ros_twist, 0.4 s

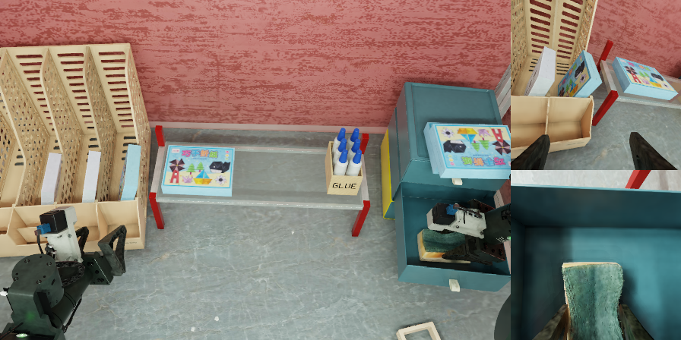R 403 -390 103, 10 48 -87, 99 -9 6, 46. L 380 246 152, 93 -23 -27, -13 -93 33, 78. Camera -22 -14 925, 58 -1 -82, 2 -100 2

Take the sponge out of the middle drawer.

right_twist: {linear: {x: -0.016, y: 0.012, z: 0.143}, angular: {x: 0.00, y: -0.48, z: -0.24}}
right_gripper: {position: 0.002}
left_twist: {linear: {x: -0.034, y: -0.145, z: 0.064}, angular: {x: -0.99, y: 0.36, z: -0.77}}
left_gripper: {position: 0.078}
